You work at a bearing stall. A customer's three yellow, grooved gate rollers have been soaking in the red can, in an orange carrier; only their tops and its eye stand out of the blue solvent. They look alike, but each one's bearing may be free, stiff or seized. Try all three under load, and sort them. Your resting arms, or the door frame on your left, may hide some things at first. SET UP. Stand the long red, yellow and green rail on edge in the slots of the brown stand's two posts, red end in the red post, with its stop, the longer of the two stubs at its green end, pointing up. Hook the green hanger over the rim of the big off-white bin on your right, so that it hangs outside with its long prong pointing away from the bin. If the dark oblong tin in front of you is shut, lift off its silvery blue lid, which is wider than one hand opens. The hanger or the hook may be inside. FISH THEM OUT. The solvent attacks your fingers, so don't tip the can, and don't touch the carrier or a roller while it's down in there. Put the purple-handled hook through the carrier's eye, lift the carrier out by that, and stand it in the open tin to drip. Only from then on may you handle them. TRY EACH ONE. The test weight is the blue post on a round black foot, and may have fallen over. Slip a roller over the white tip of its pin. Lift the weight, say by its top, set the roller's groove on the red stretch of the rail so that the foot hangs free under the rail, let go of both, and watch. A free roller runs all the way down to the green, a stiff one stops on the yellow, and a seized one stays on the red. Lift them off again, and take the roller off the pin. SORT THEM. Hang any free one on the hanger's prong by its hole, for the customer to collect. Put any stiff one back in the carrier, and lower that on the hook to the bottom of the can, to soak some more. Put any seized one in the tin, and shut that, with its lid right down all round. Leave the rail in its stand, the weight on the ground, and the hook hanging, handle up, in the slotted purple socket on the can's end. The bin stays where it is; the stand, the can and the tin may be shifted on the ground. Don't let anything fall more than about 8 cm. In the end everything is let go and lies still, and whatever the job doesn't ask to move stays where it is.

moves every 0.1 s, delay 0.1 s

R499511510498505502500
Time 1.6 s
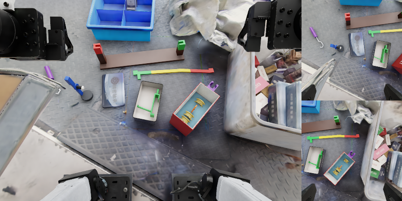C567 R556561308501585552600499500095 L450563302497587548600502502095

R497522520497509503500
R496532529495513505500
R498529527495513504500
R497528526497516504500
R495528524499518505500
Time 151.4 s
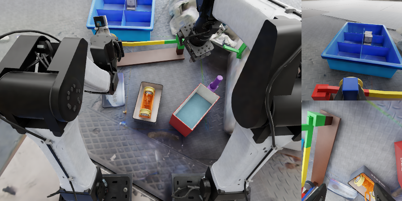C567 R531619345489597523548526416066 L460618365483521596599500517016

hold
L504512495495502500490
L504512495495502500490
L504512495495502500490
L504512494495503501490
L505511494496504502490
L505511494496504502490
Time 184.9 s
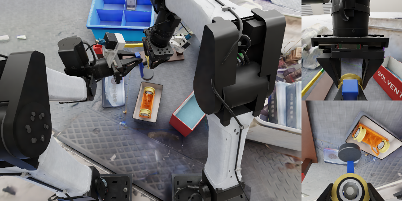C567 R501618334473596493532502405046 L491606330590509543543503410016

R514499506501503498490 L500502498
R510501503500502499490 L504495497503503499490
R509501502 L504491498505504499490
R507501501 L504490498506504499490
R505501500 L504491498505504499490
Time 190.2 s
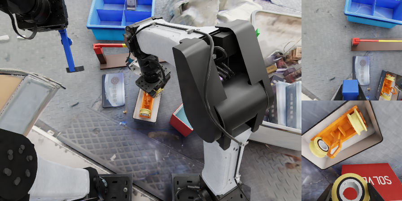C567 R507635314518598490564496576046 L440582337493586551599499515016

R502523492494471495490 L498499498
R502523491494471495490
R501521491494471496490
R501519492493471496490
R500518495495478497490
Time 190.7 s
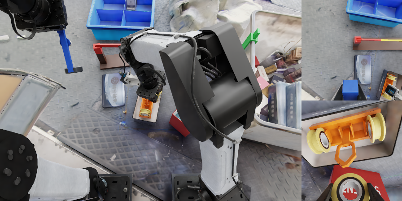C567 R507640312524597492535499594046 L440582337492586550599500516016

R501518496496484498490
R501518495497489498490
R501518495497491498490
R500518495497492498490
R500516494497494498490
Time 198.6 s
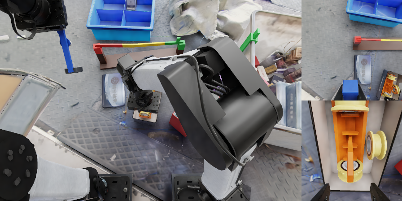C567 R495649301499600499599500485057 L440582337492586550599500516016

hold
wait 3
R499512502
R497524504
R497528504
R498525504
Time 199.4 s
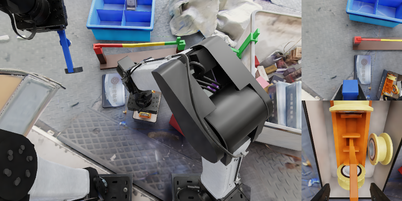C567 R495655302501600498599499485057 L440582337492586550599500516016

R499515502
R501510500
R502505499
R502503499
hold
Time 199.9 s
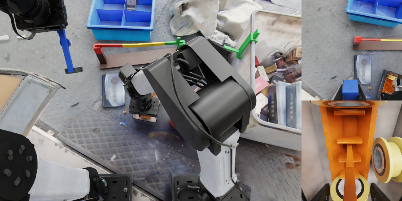C567 R495660301500600499599500485057 L440582337492586550599500516016

hold
hold
hold
hold
hold
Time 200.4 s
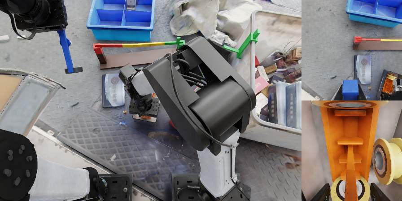C567 R495660301500600499599500485057 L440582337492586550599500516016

R500498501500500500475
R500498501500500500475
R500498501500500500486
R500498500500500500487
R500498500500500500487
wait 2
R501484500501500501490
R501469500502501501490
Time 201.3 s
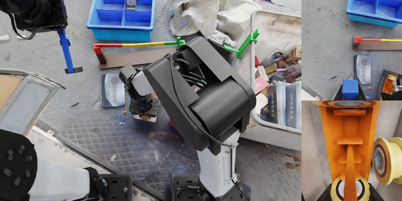C567 R495660301500600499599500485045 L440582337492586550599500516016

R501459499503501502490
R502451500502505502490
R505451499501509502490
R506459497499510501490
R505459500498515501490 L514495507504506498490
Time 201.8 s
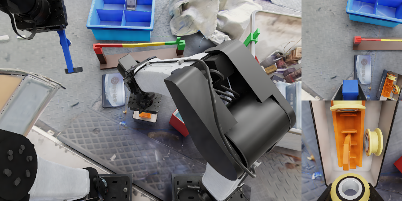C567 R496646301498600502598502482045 L440582337492586550599500516016

R504458503498518502490 L527490513508511496490
R502461505498518502490 L532488516510513495490
R502457506498521503490 L538489518513517493490
R502454506497524503490 L539490519515519492490
R502463503498519503490 L530493515512515494490
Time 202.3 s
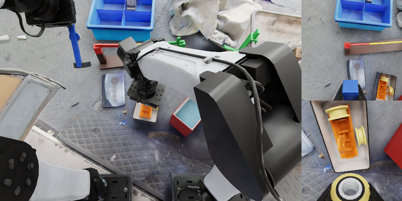C567 R497633303498600501593502463045 L448580340501582558600496505016

R503467506497520502490 L532492516514518493490
R504471507495522501490 L535491517516520492490
R505474519495526501490 L539493514518523491490
R506481526494528501490 L543492513520524490490
R509493530493529501490 L542492510521525490490
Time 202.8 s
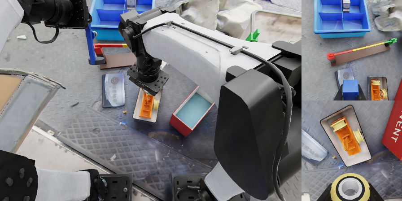C567 R498618311495600502577505437045 L459582343522571566597487481016

R510499533493528501490 L541491508522525490490
R507500522495521501490 L531488508518520493490
R506499525496520501490 L531488505519520493490
R507499528496521502490 L533490502520521492490
R505500525496517502490 L528492500517518493490
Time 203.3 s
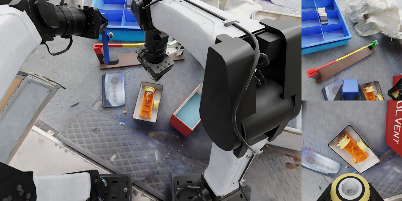C567 R501618322495600499558502419045 L468585344540559570591484462016

R509502527497519502490 L530497497517520492490
R510502527497520502490 L531498495519522491490
R504501524498516502490 L533508490519524490490
R501502518498511501490 L534513487519525489490
R499503506497505501490 L527504492517521491490
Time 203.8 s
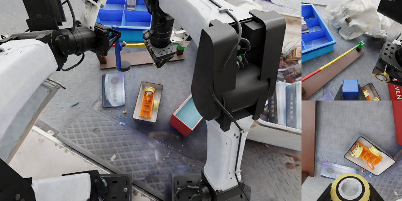C567 R504618335493600501538503408045 L477594339560545566579482441016

R498502501497503501490 L526503491519521491490
R498502499497502501490 L526507489520522490490
R497502499 L522508489516519492490
R497502500 L521510488514519492490
R497503501 L520504490516519493490
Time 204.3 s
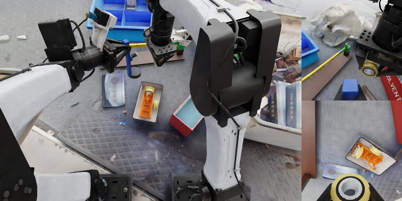C567 R504618335493600499537502407045 L483600334574531560566485426016

R497503501 L520505488516519493490
R498502500 L517505489512516494490
L515504490511514494490
L514502492511513495490
L513504492510512495490
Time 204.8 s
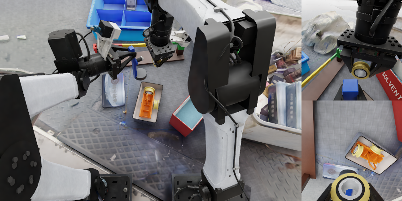C567 R504619335493600497536500407045 L487603332582519554556493417016

L512506492508512495490
L512506491508511495490
L511507492507511496490
L511507491507511496490
L509505492505510497490
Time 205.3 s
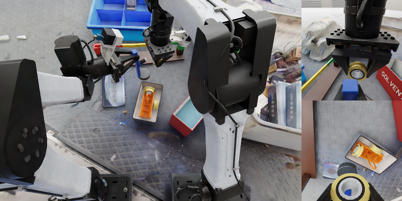C567 R504618336492600497536500407045 L489606332586513549550499413016

L507503493503508497490
L506502493502507498490
L506503493501506498490
L505505494500505498490
L505505494500505498490
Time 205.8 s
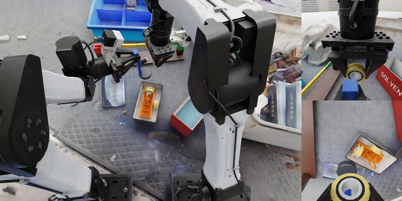C567 R504618336492600497536500407045 L490605331588510547547502412016

L505505494499504498490
L503503496499503499490
L502501498
hold
hold
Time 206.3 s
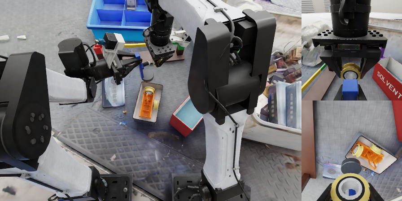C567 R504618336492600497536500407045 L491606329590509544544500410016

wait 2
R498501499
R496502497500499500490
R496503496
R497503497
R497503497
R498502497
R498502497
R498502497
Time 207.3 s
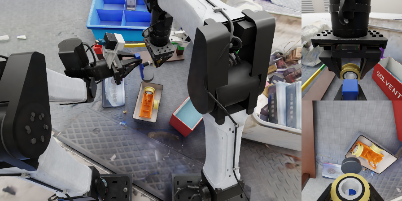C567 R503619335493600497536500407045 L491607329590509543544500410016

R498501498
hold
R499497501
R500497501
R500497500
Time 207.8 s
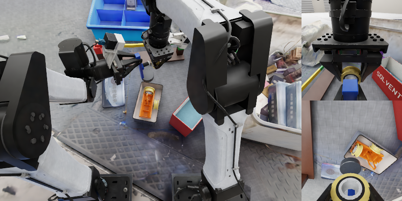C567 R503620335493600497537500407045 L491607330589509544544500410016

R500497500
R500497500
R500497500
R501497500
R500497500
R500498500
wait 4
R494500497500497500490
R488500495500496500490
R489500495500496500490
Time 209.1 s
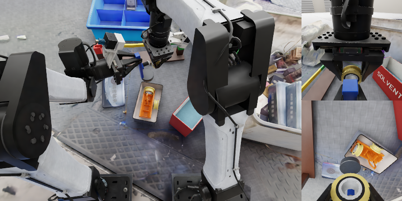C567 R502619334492600497537500407045 L491607330589509544544500410016

R488501494500496500490
R491500495500496500490
R491500496500497500490
R493500497
R493500496500497500490
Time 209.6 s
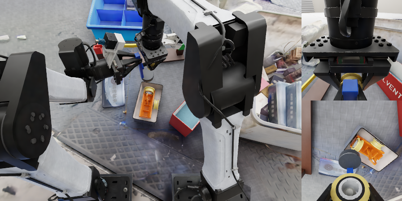C567 R497619332493600497542500409045 L491607330589509544544500410016

R494500496
R493500496500497500490
R492500495499497500490
R494500497
R497500498
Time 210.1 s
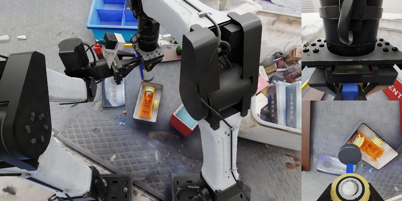C567 R495619331493600497544501410045 L491607330589509544544500410016

hold
hold
hold
R500500499499499500522 L488496509500492500490
R500500499499499500522 L477493519501483500490
R500500500500499500516 L472492522501476500490
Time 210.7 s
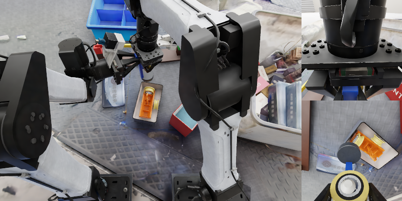C567 R495619331493600497544500410058 L491607331588510546546500411016

L469492521502471500490
R515502503499504499500 L469494519503469500490
R532501507498508498500 L467492521504466501490
R535501507497509497500 L469486521507470502490
R546500509498512497500 L469482521509471502490
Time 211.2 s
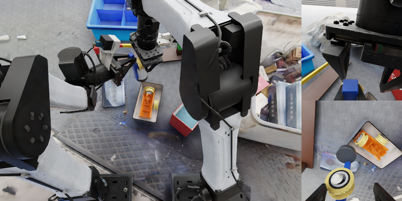C567 R496619333490600498543503410066 L484612334574515566567493426016

R545498512500512498500 L473480515509475501490
R539497512502511499500 L477483510508477500490
R541497511502511499500 L478487509507478500490
R543498510502511499500 L480487508507479500490
R546500510502512499500 L479489508506479500490
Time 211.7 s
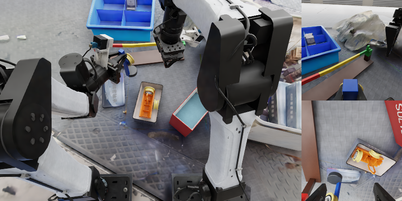C567 R514617338491600499526501403066 L476614340549517585587496450016

R535502507501509499500 L482489506506483500490
R535504507501509499500 L481490506506483500490
R536505508500509499500 L481492506506481500490
R539507509500510498500 L480494506505480500490
R530506508500508499500 L477493508505476500490
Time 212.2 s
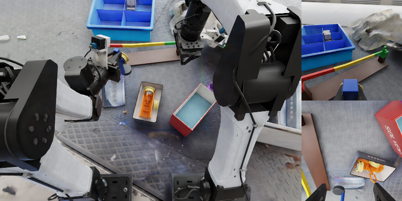C567 R528618341491600500512501401066 L471616342532519593595498468016

R518506506500504499500 L472490510507472500490
R506507504 L469487513508469500490
R500508503 L467486514509467499490
R500508503 L466487519508467500490
R500508503 L467487525508468500490
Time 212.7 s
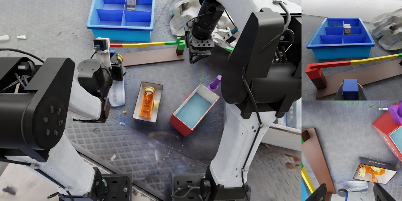C567 R534617342491600500508501400066 L466621345506523597600500494016

R500508503 L474483532509475500490
R501508503 L481483532508483499490
R501507503 L487484527507489498490
R501504503 L491484522506493498490
R501501503 L493484518506495499490
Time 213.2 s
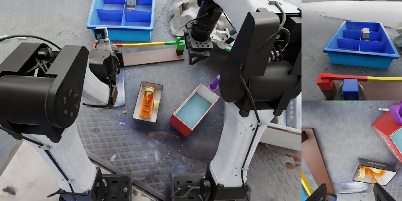C567 R534619342492600499508500400066 L461620357485520597599502515016

R500499502 L494484516506496499490
L495484514506496499490
L494485509506496499490
L494485509507496499490
L494484509508497499490
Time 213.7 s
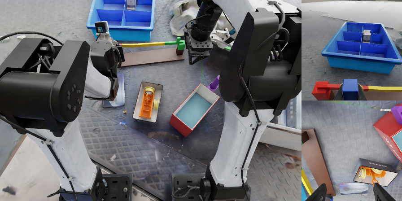C567 R534619342492600500508500400066 L461620361485520597599502515016

L494483512509497499490
L494481512509497499490
L495479511510497499490
L495478508510497499490
L495478506509497499490
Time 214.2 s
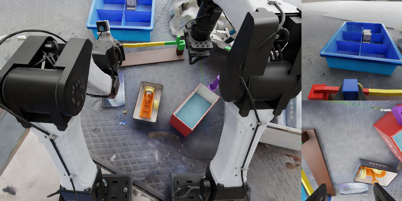C567 R534619342492600500508501400066 L461621364485521597599502515016

L495477506510497499490
L495476506510497499490
L495476506510497499490
L495477506510497499490
L495477506510498499490
L496477506509498499490
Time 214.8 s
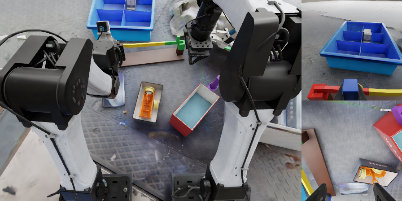C567 R534619342492600500508501400066 L461622364484520597599502516016

L496478505509498499490
L496478505509498499490
L497480504508499499490
L498484503506500499490
L499489502504500499490
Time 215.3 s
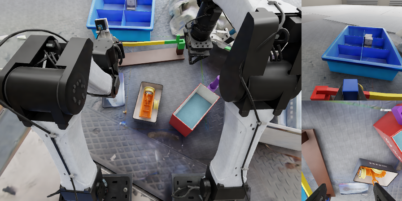C567 R534619342492600500508501400066 L460618365482514597598500518016

L500494500
L501503497
L503514494494501500490
L503513494494501500490
L503513494494501500490
